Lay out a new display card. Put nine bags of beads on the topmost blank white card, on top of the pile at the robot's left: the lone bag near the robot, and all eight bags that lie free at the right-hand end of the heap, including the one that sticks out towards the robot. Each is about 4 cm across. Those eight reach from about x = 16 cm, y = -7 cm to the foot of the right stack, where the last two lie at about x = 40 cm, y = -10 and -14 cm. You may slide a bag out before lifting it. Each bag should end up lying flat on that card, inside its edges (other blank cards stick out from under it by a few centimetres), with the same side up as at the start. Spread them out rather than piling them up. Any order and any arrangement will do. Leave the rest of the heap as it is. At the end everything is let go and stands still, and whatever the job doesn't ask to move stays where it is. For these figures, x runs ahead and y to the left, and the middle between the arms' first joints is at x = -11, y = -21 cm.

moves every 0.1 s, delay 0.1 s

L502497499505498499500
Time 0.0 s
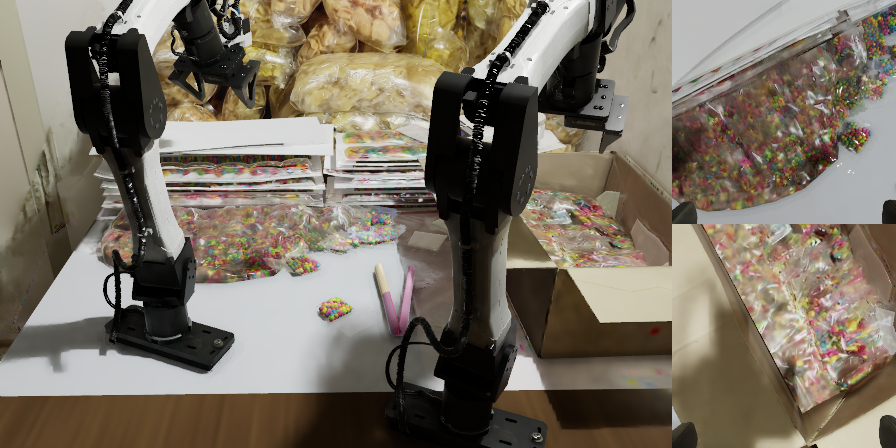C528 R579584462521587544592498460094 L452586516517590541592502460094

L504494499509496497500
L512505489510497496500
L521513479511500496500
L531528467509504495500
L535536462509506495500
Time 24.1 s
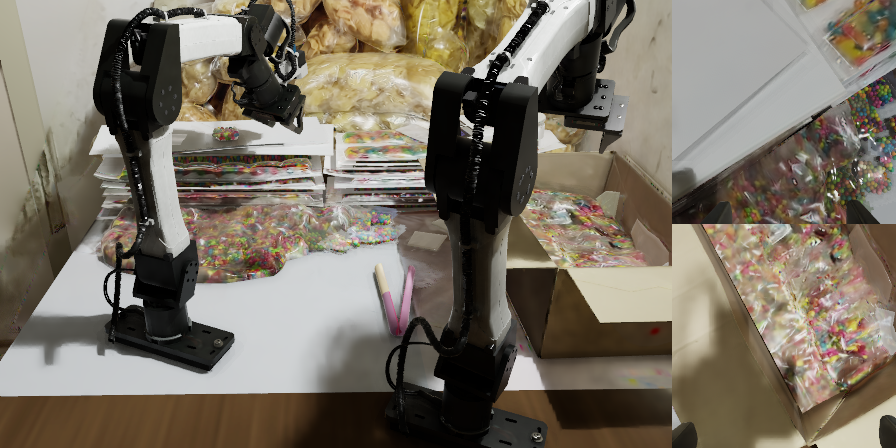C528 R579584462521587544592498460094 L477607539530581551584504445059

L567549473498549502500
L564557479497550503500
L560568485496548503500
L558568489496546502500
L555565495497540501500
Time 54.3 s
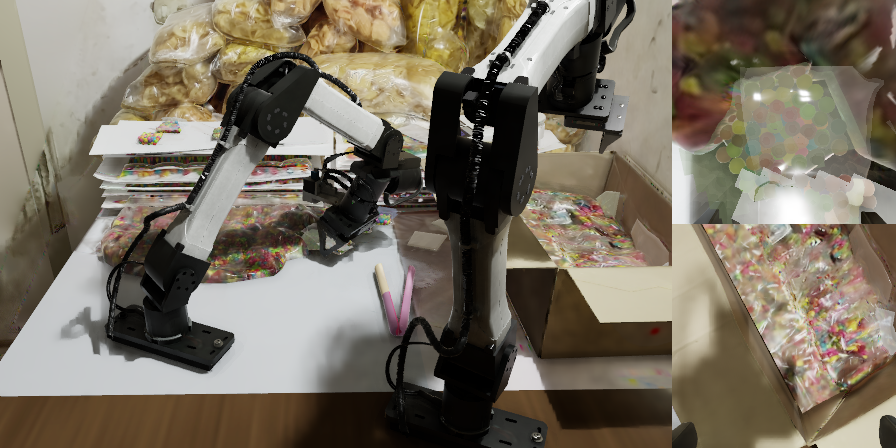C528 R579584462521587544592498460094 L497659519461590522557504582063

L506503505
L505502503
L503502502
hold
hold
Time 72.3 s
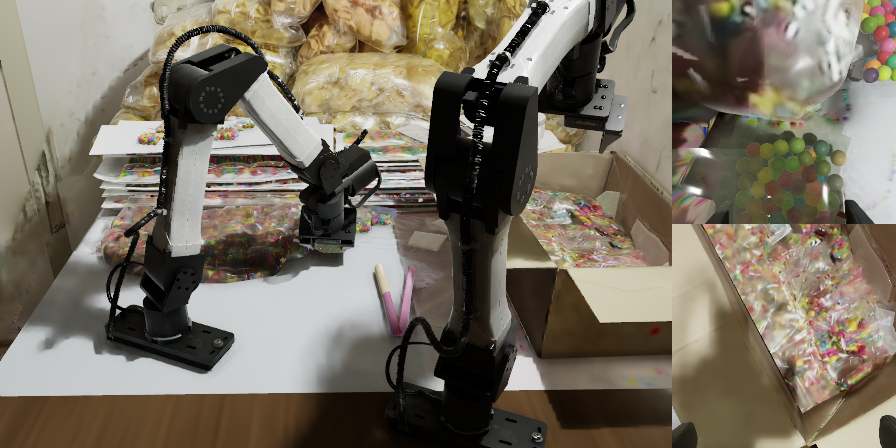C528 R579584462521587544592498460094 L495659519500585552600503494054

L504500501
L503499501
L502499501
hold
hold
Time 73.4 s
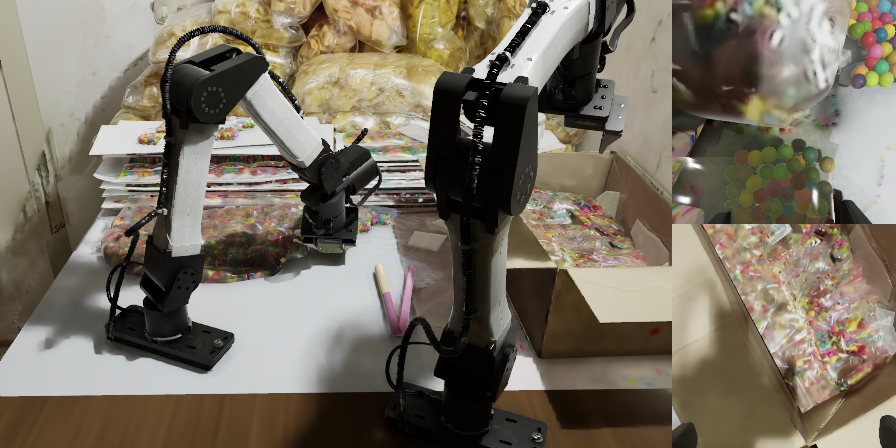C528 R579584462521587544592498460094 L496659520502585552600502493050

L499500499500500500488
L498489497502504501488
L497477495503508501488
L492467489502509503488
L486459483501509503488
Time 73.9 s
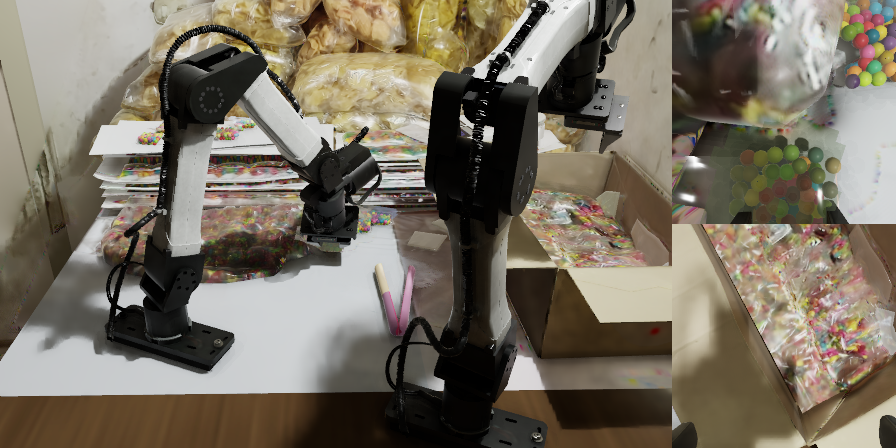C528 R579584462521587544592498460094 L496657520503585553599503490034

L475450487500506504494
L466445493498502504494
L457439504498499503494
L451432515499496502504
L446436523499495501500
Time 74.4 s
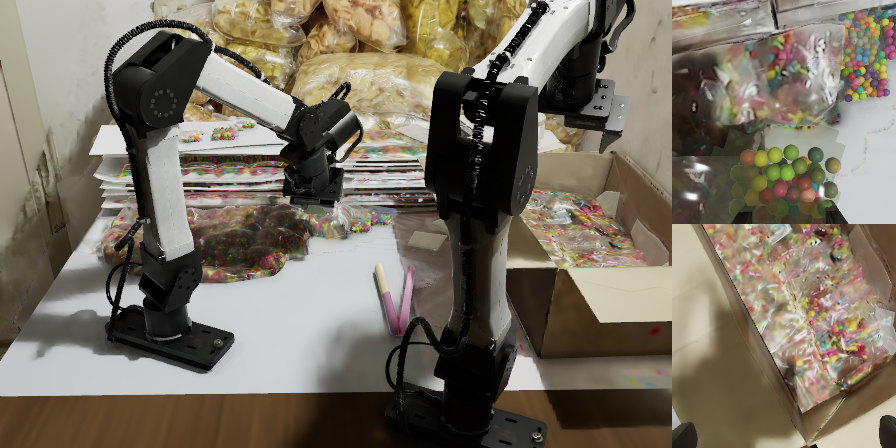C528 R579584462521587544592498460094 L488636521504584555599503487033

L446443525497496502500
L443452532497497501500
L443455538498498500500
L442467546498498500500
L445478552497499500500
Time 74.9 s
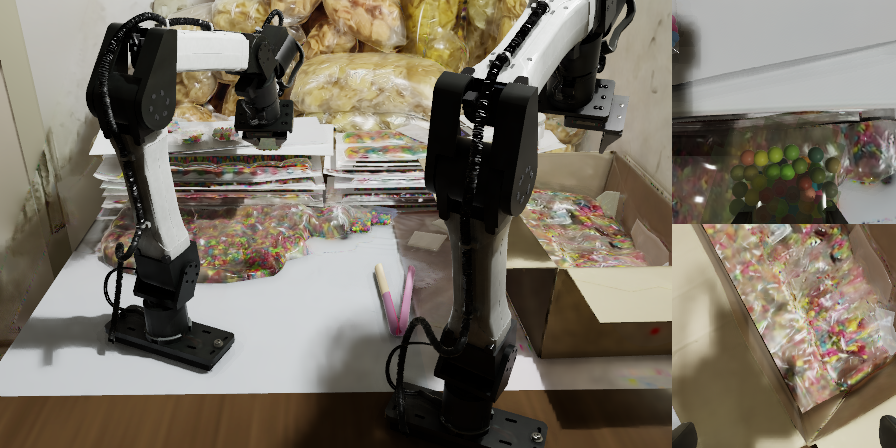C528 R579584462521587544592498460094 L464611539498582558600501501033

L446494556495499501500
L447500558495499500500
L452502560498499499500
L456502561501499499500
L469509544501499498500
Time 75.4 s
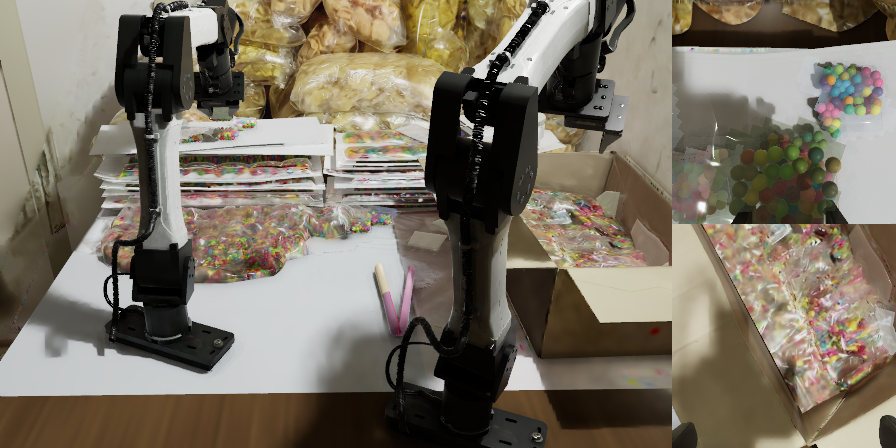C528 R579584462521587544592498460094 L438609566492583555599503511033

L479515529499499498500
L492517513497500498500
L499513509498501498500
L502509505
L502507504499501499500
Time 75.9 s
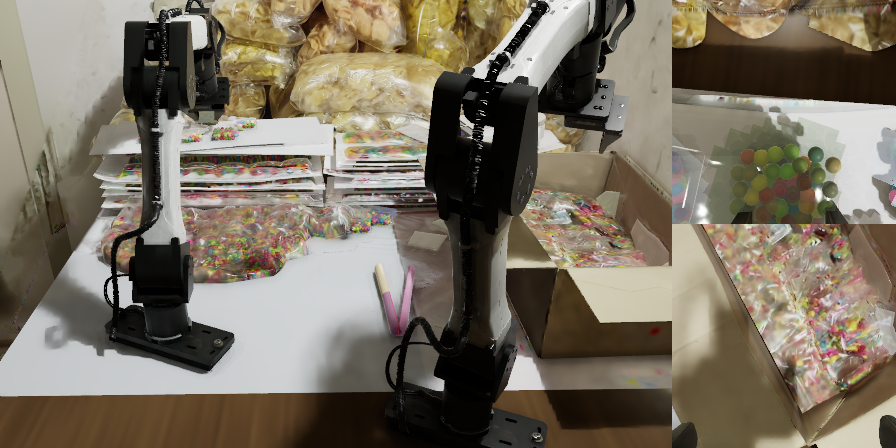C528 R579584462521587544592498460094 L430615575491585552599502514033

L501505503
L501505503
L501503503
L501501503
L501501503
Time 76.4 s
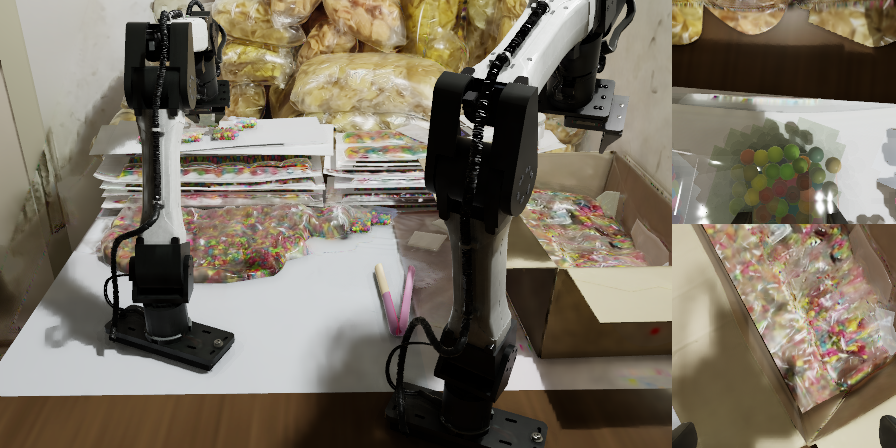C528 R579584462521587544592498460094 L430617575491586551599503514033

L501501503
L501501503
L501501503
L501500503
L501499503
L501498502
L500497502
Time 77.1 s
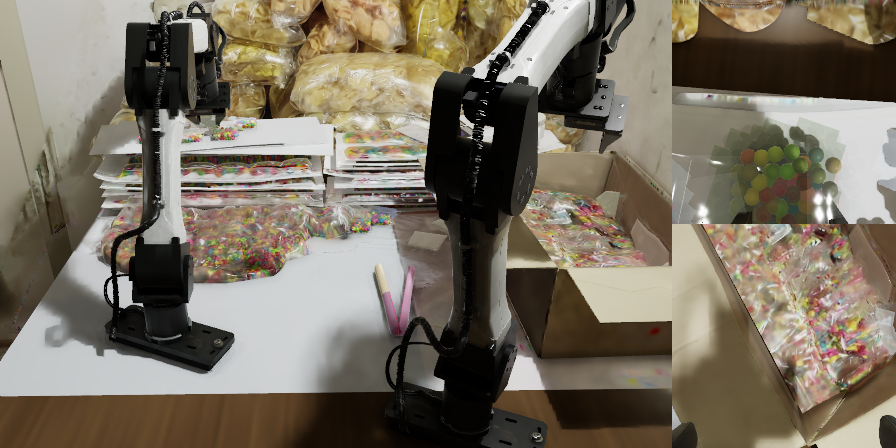C528 R579584462521587544592498460094 L430618575492586550599502513033

L500497502
L500498502
L500498502
L500498501
hold
hold
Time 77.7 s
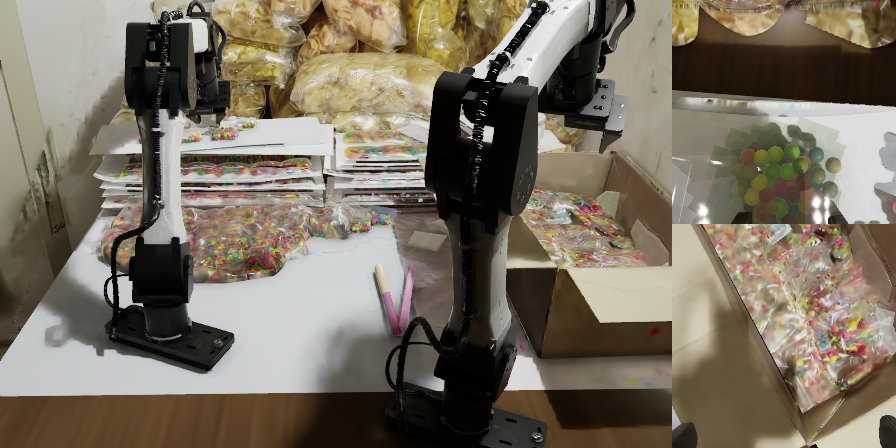C528 R579584462521587544592498460094 L431617576492586551599502513033

hold
L500500497
L500502495
L500503495500500500521
L500506494499500500521
L500506493498500500513
L500505492
L500489489501500500500
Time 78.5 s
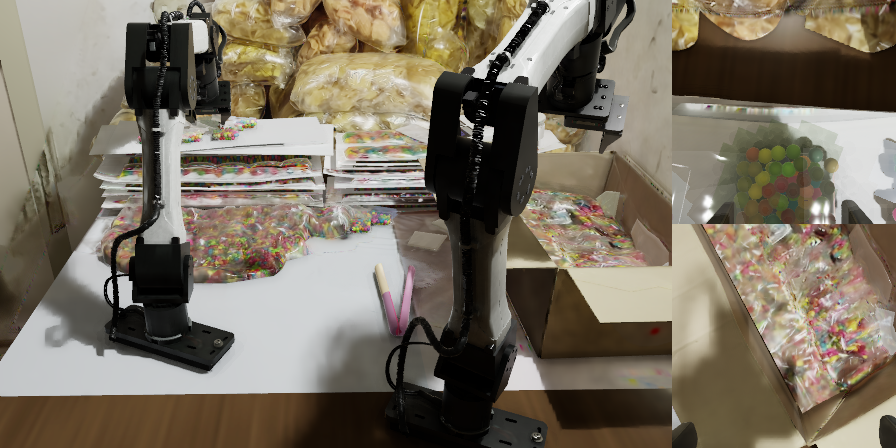C528 R579584462521587544592498460094 L431617577492585552599502513053

L499473485503500500500
L499461485506498500500
L499451484509496501500
L511455474508494500500
L524463464507492500500
L542479448504492500500
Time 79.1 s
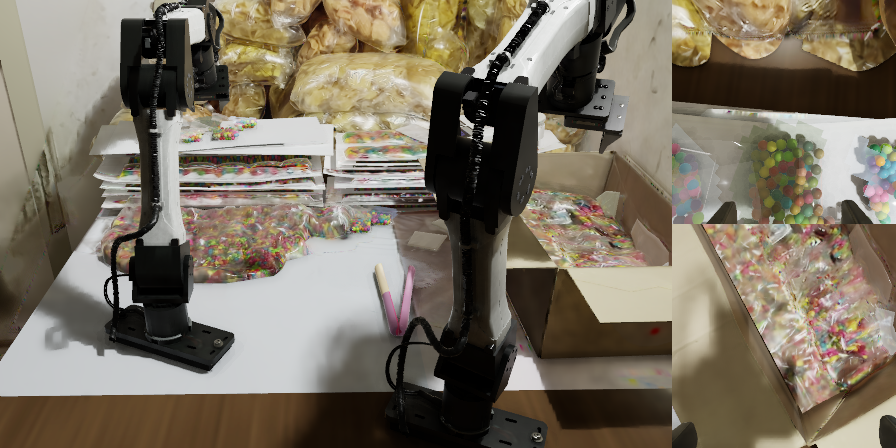C528 R579584462521587544592498460094 L431608576492581558599500514053

L557494437502493500500
L563504437502493499500
L561508441504492499500
L560518449504493500500
L562528454504494500500
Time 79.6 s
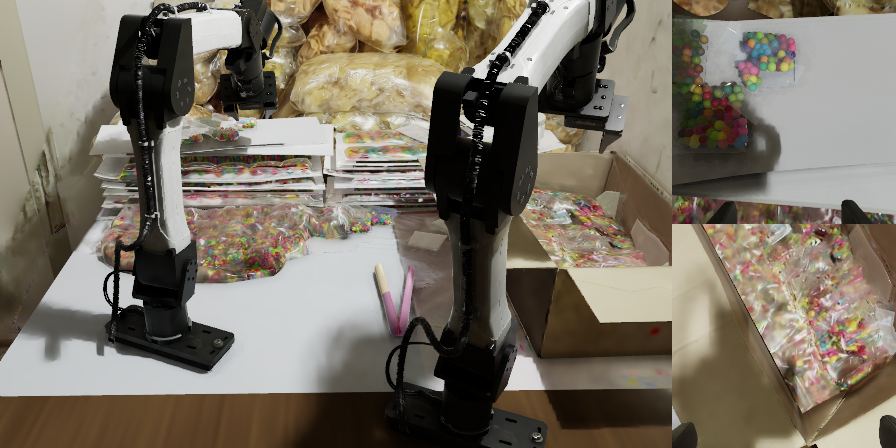C528 R579584462521587544592498460094 L460606552494580560599497513053

L562535459505496500500
L561537461506497499500
L559539465507498499500
L558544470507499499500
L555556472505501502500
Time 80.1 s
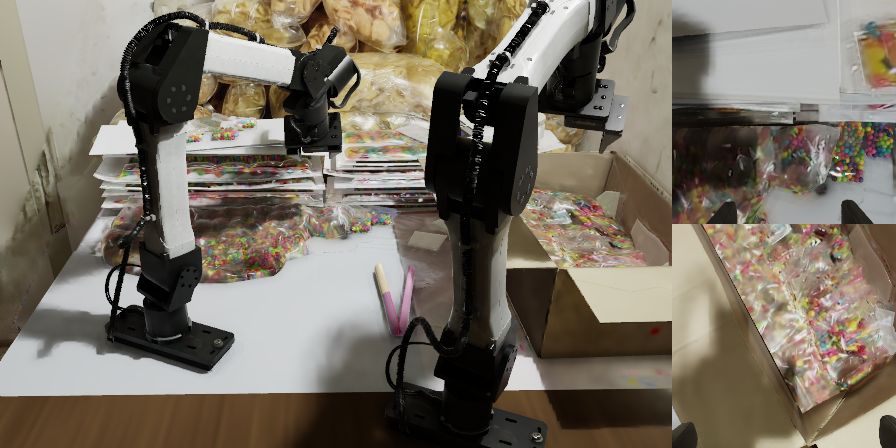C528 R579584462521587544592498460094 L491620534502579562600495504053

L551563473503502504500
L538559478502501504500
L526553483502499504500
L507542496501495504500
L495535505501492505500
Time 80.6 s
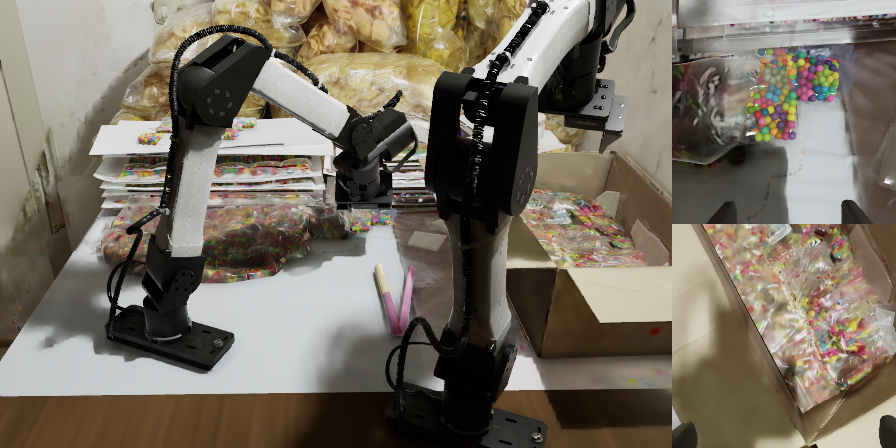C528 R579584462521587544592498460094 L513643524506580560600497495053

L488524508501492506500
L489514507502493505500
L490504507503494504500
L490498507504495503500
L490498505504495503500
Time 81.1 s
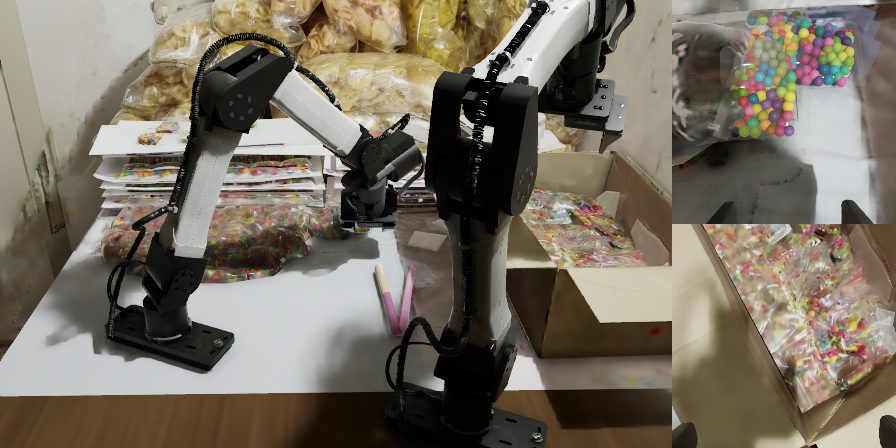C528 R579584462521587544592498460094 L514652525503582558600499497053

L489500504504495504500
L488500503503495504500
L488500503503496504500
L490501502502497504500
L491502500501497504500
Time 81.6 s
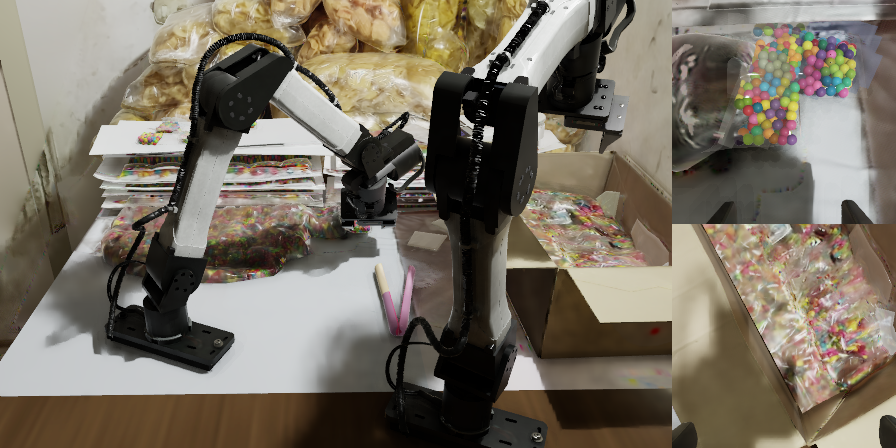C528 R579584462521587544592498460094 L514651526501580560600499499053

L492503499500498503500
L494503498
L495504497
L496504497
L497503497
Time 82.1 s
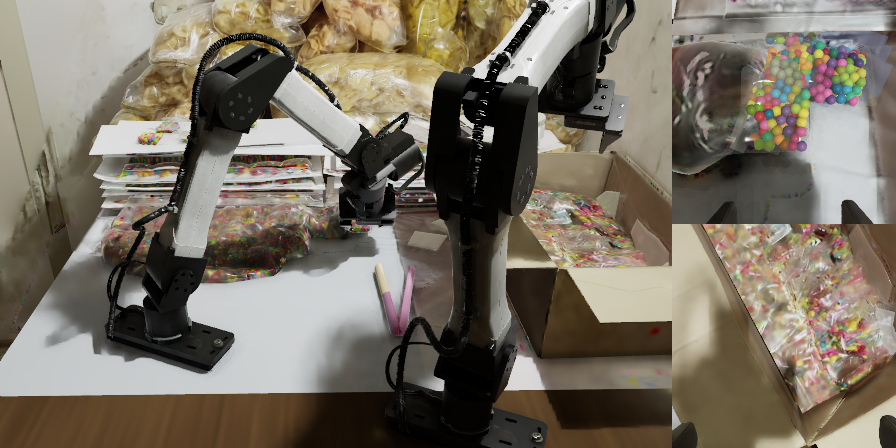C528 R579584462521587544592498460094 L512651527498579561600501502053

L498503498
L499502498
L499502499
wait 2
L503505502501501499495
L505509505502502498495
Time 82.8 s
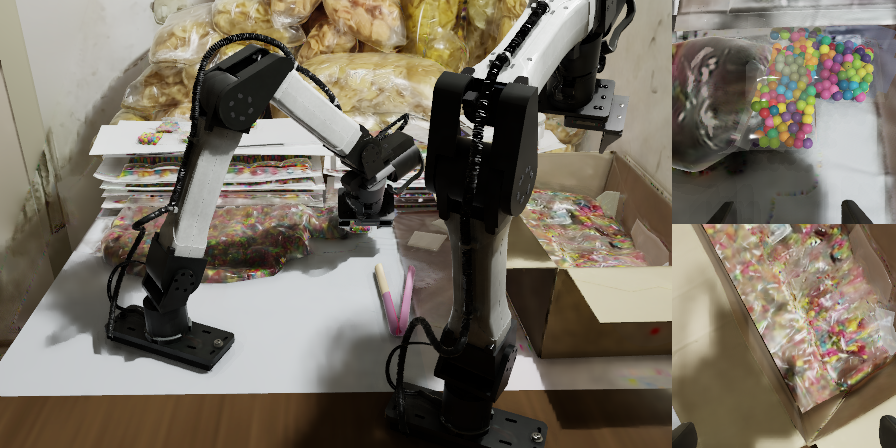C528 R579584462521587544592498460094 L512651526497580560600502502052

L504516508501502498500
L502521511500502499500
L502517517
L504513520500503499500
L506505521501503498500
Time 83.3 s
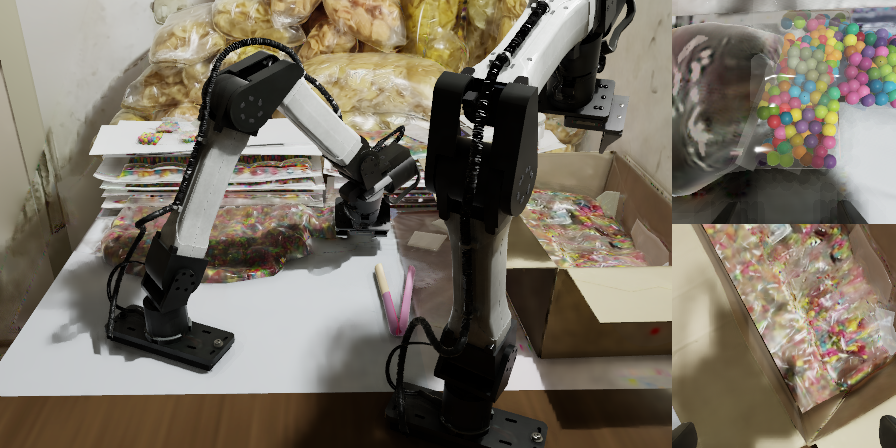C528 R579584462521587544592498460094 L509658529494580560600505503049

L510500522501503497500
L510501519500503497500
L509501518500502497500
L506501516501502497500
L504501513
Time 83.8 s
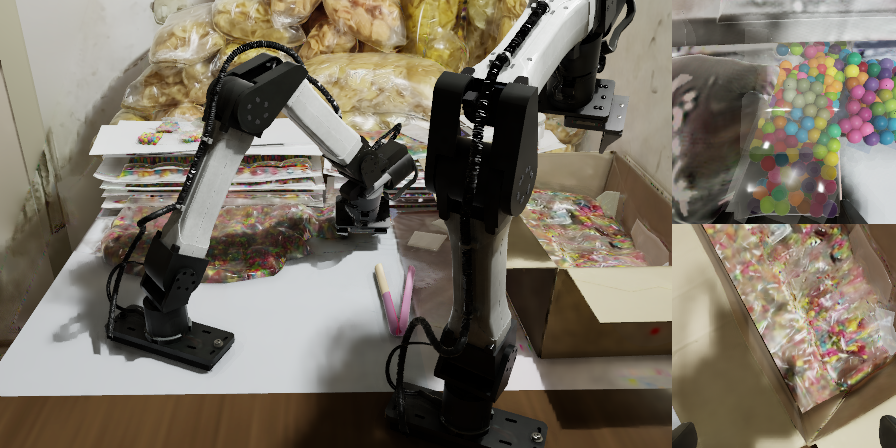C528 R579584462521587544592498460094 L510659534495580560600503503049

L503500510
L503501509
L503501509
L503501509
L503501508
